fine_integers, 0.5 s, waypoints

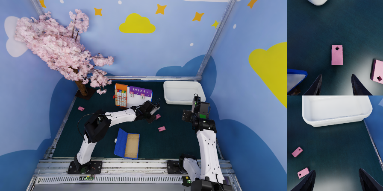R 264 -358 212, 65 -13 -75, -20 -98 -1, 72. L 338 -130 59, 36 -50 -79, -81 -58 -1, 49. Camera -135 -51 894, 63 -1 -78, 0 -100 1
26441,-35760,21238,28619,-2986,10849,7154,33791,-13042,5944,24194,-12461,8399,4900

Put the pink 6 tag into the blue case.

26448,-35758,21242,28619,-2985,10854,7264,35684,-15945,1545,24219,-12448,8399,5002
